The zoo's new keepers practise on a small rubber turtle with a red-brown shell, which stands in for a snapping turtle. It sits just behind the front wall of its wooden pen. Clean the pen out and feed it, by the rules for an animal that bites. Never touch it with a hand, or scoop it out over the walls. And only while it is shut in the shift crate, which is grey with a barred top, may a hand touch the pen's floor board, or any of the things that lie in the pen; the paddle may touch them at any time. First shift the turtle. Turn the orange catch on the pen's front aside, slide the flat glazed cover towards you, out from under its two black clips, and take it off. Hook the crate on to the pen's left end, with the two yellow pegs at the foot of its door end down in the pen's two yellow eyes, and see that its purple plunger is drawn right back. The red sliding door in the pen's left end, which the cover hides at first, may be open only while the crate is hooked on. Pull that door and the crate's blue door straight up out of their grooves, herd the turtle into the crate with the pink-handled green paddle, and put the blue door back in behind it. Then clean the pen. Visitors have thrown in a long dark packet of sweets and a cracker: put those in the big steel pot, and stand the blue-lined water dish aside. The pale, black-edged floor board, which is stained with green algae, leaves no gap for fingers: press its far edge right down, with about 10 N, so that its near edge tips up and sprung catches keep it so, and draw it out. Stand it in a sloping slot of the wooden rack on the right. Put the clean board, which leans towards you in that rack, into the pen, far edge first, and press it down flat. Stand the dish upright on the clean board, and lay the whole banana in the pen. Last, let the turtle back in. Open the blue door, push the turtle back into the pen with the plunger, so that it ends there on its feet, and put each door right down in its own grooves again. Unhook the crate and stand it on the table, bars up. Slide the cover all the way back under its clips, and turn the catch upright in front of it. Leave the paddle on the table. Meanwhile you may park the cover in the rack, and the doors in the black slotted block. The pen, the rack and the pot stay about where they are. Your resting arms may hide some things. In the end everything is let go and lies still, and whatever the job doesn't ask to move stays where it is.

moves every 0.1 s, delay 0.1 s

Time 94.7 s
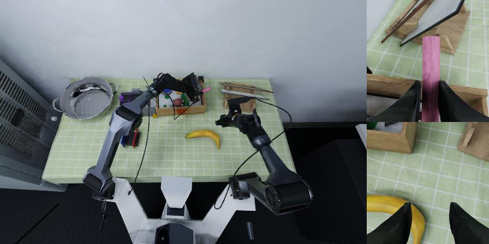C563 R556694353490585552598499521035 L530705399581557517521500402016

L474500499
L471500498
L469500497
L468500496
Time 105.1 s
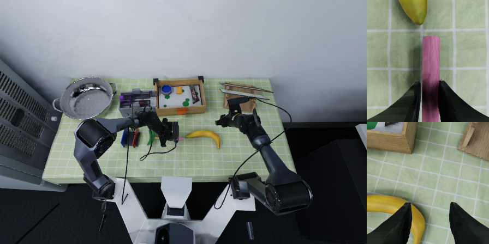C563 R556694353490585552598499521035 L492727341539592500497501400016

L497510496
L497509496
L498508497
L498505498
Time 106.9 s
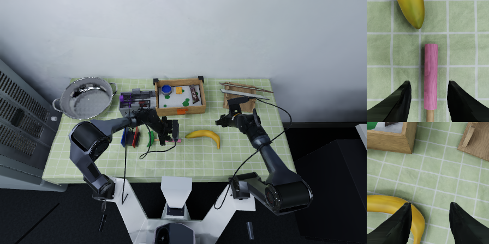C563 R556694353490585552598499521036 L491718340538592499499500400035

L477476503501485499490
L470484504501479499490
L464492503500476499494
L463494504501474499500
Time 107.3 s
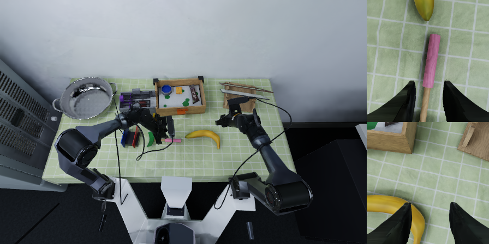C563 R556694353490585552598499521036 L484712340538592506518499402026

L463494506502473499500
L463494507503473499500
L463494507503473499500
L463494507503473498500
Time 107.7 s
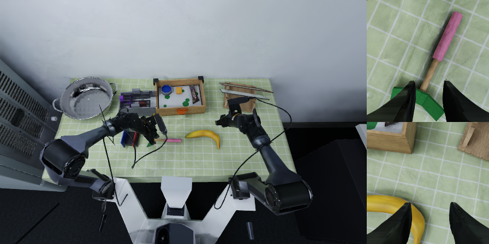C563 R556694353490585552598499521036 L472711340535592517545499411026

L463493507503473498500
L463493507503473498500
L463494506503473499500
L463494506503473499500
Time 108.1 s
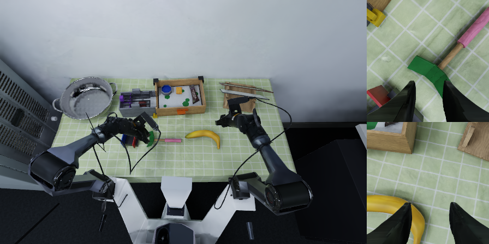C563 R556694353490585552598499521036 L461710342530591528570499428026

L462494506503473499500
L462494506503474499500
L462494506503474499500
L464494505503475499500
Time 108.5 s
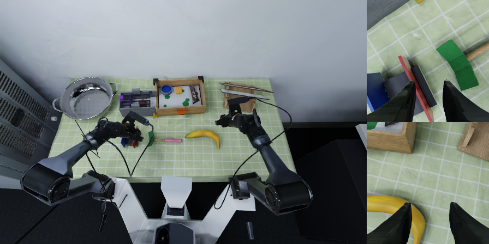C563 R556694353490585552598499521036 L449709342521591536587499452026

L474494505503482499500
L477495504503484500500
L479495504503486500500
L479495504503486500500
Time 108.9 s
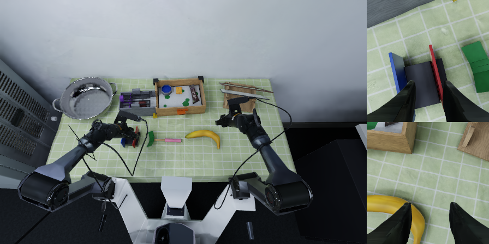C563 R556694353490585552598499521036 L442708343514590541595499470026

L481496503503488500500
L487496503502492500500
L489496503502493500500
L489496503502493500500
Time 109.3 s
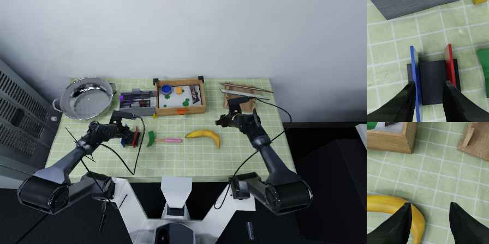C563 R556694353490585552598499521036 L438708344510590543598499480026

L488496503502493500500
L487496502502493500500
L488496502502493501500
L491497501502495501500
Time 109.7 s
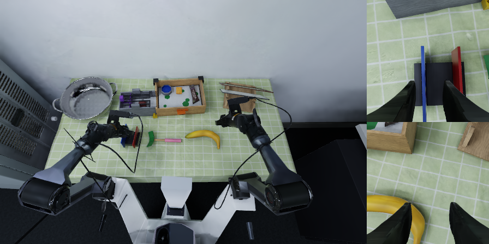C563 R556694353490585552598499521036 L435708344507589544599498487026

L493497501501497501500
L495498500
L496497501
L497497501
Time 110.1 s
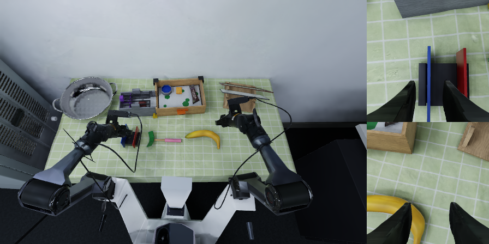C563 R556694353490585552598499521036 L434708344506589544599499489026

L497497500
L497498500
L498498501
hold
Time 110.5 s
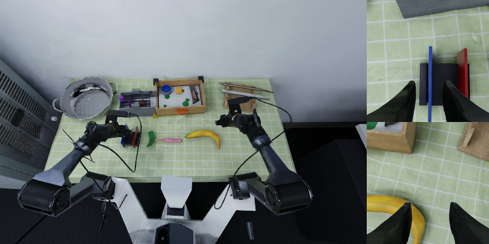C563 R556694353490585552598499521036 L434707344506589545599499490026

hold
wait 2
L501507501
L501514501
L501517501
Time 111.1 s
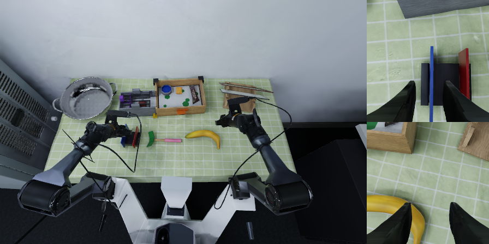C563 R556694353490585552598499521036 L433708344505589545599500489026

L502518501
L502516501
L502515501
L503513501
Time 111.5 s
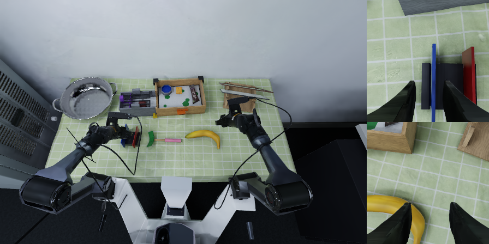C563 R556694353490585552598499521036 L433712345505589546599500490026

L503513501
L503513500
L502513499
L502510499
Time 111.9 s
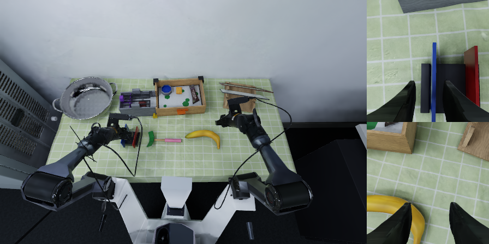C563 R556694353490585552598499521036 L433715345505589546599500490026

L502507500
L502505500
L502505499
L502505499
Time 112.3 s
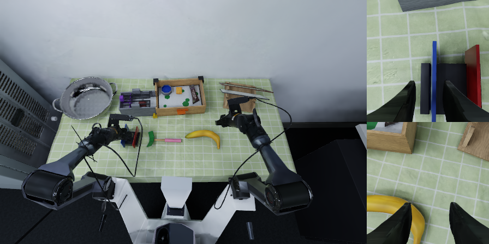C563 R556694353490585552598499521036 L433715345505589546599500490026

L502505499
L502504499
L501502500
hold
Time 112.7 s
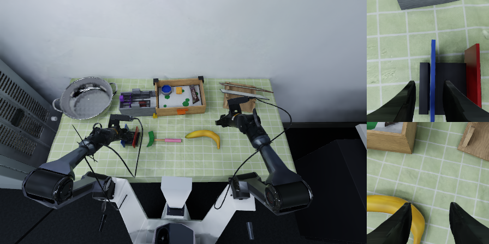C563 R556694353490585552598499521036 L433716345505589545599499490026

hold
hold
hold
L500500500500501500474
L500500500500501500474
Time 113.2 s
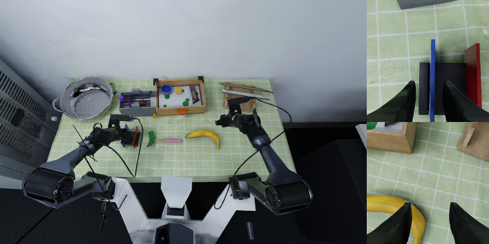C563 R556694353490585552598499521036 L433716345505589545599500490012

L500500500500500500488
hold
hold
hold
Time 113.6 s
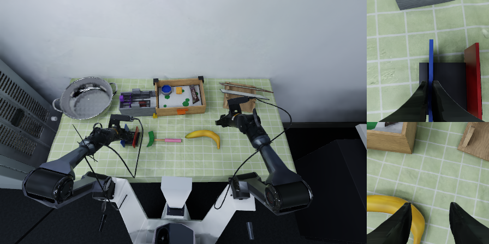C563 R556694353490585552598499521036 L434716345505589545599500489003

L500485500
L500469500
L501454501
L503445502
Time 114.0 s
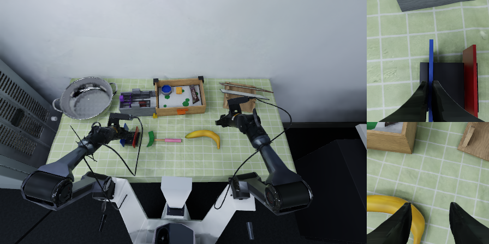C563 R556694353490585552598499521036 L434710345505589545599500490003

L514449508501498500497
L524455514501495500497
L530465519501493500497
L530474522500492501497
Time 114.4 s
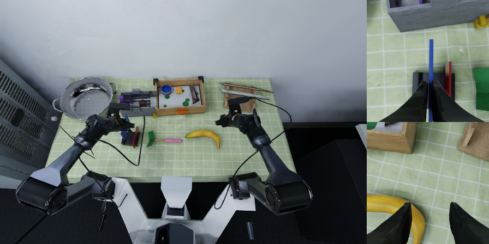C563 R556694353490585552598499521036 L441695350505589546600498493003

L530479522500492501497
L520486515500494501497
L518486518501494501497
L520486523502494501497
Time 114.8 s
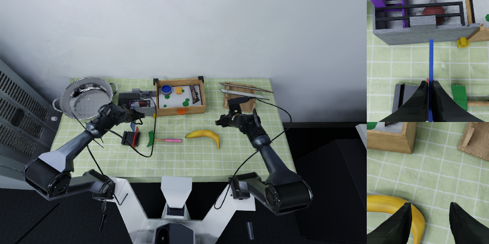C563 R556694353490585552598499521036 L450691356501589546600498500003

L525483529502494501497
L518486521502496501497
L514488524503497502497
L513490530504497502497
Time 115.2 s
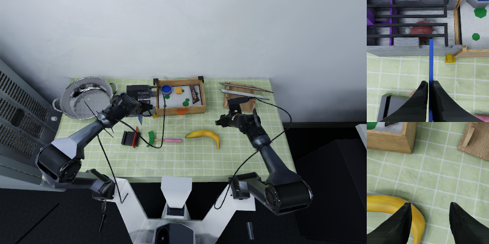C563 R556694353490585552598499521036 L457688364499588547600498505003

L515489538505497502497
L510491528504498502497
L508492529505499502497
L508492533506500501497
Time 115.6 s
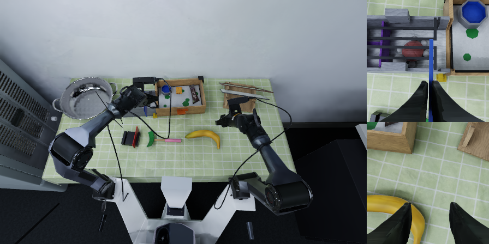C563 R556694353490585552598499521036 L462687374497587550600499507003

L506492530505500501497
L505495530506500501497
L503497529505500501497
L501497524505500501497
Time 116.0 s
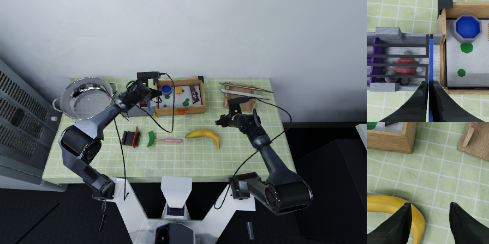C563 R556694353490585552598499521036 L465688383497585553600499507003

L499499521504500501497
L498500517503501501497
L498501516503501501497
L498500514503501501497
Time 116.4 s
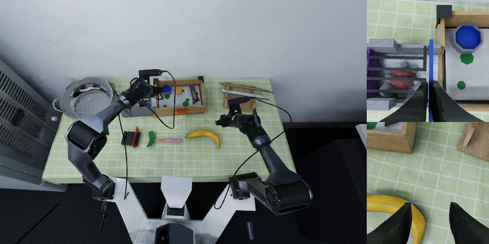C563 R556694353490585552598499521036 L465691388496584553600499508003

L499500511503501500497
L498499509503500500497
L498500507503500501497
L498502506
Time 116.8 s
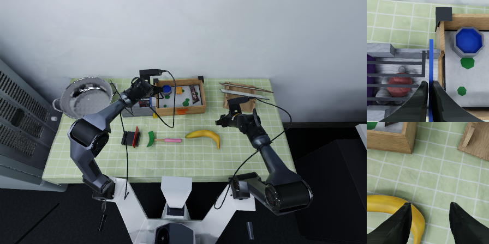C563 R556694353490585552598499521036 L465693390497584554600499507003

L498503504
L498501503
L498498502
L498496502
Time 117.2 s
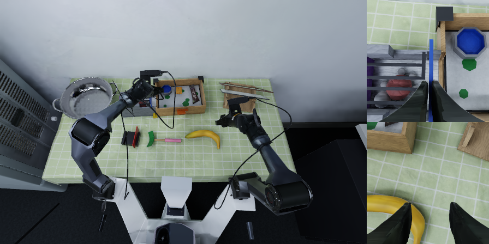C563 R556694353490585552598499521036 L465694391497584555600499507003

L498496502
L498496502
L498496502
L498496502
L499497501
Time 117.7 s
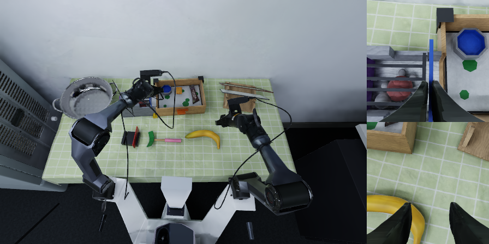C563 R556694353490585552598499521036 L465694391496583555600500507003

L499497501
L499497500
L500498500
L500498500
L500498500
L500498500
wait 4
L500503500499500500497
L500507501
L500509501498500501497
L500509500
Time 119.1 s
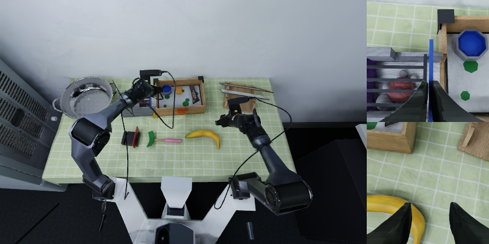C563 R556694353490585552598499521036 L465694392496583556600500507003

L500512500497500501497
L500515500496500502497
L500517500496500502497
L500517500496501502497
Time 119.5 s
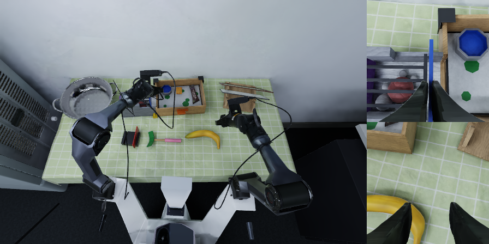C563 R556694353490585552598499521036 L465696392495584554600501507003

L500513500497500502497
L500510499
L500509499
L500508499
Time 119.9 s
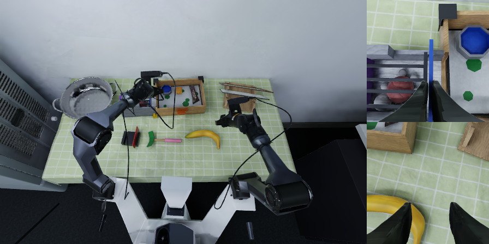C563 R556694353490585552598499521036 L465697392495584554600501507003

L500508499
L500509499
L500507499
L500505499
L500503499
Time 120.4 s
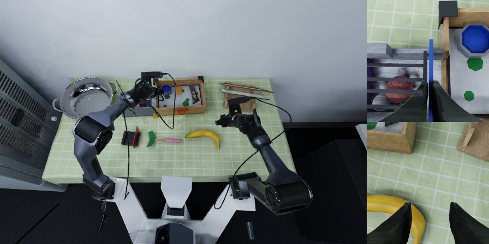C563 R556694353490585552598499521036 L465699392494585553600502507003

L500502499
hold
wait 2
L499504502496500498497
L499508505494501497497
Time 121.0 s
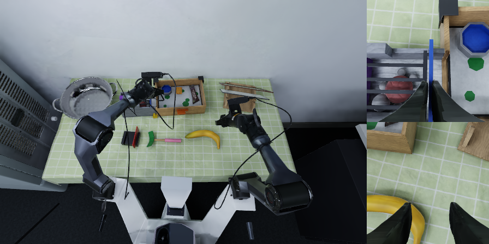C563 R556694353490585552598499521036 L465699392494585552600503507003

L499509505494501497497
L499509503495500497497
L500510502498500498497
L500510502
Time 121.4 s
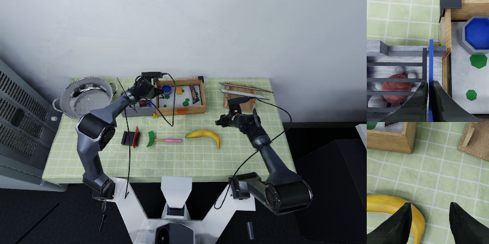C563 R556694353490585552598499521036 L465703393496588547600501507003

L501510501
L501511501
L500508501
L500508501
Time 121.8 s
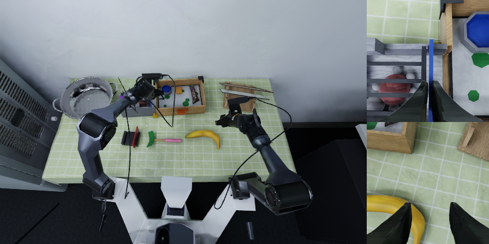C563 R556694353490585552598499521036 L465706393496589546600501506003

L500508501
L500509501
L500507501
L500505501
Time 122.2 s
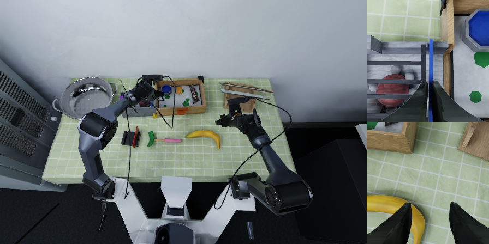C563 R556694353490585552598499521036 L465708393496589546600501507004

L500503501
L500502501
hold
hold
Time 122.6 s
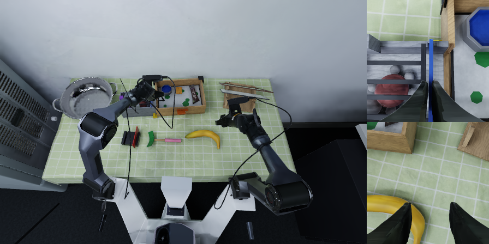C563 R556694353490585552598499521036 L465708393496589546600501507004

hold
hold
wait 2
L500499501500500499517
L500499501500500499517
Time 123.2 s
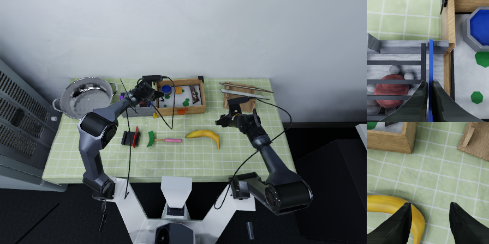C563 R556694353490585552598499521036 L464709393497589546600500507007

L500498501500500500512
L502497500
L502485499
L502472499
